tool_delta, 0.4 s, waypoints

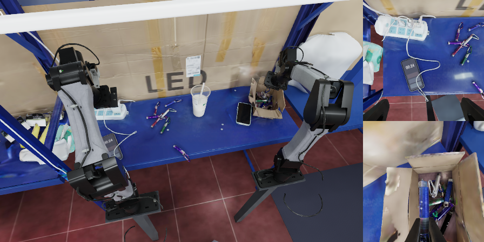R 439 669 751, 3 83 56, 95 16 -28, 12. L -285 506 474, -7 87 48, 99 -1 17, 92. Camera 815, 0 79 62, 100 1 0

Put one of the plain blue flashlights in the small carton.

R490504560515499511488 L500500500
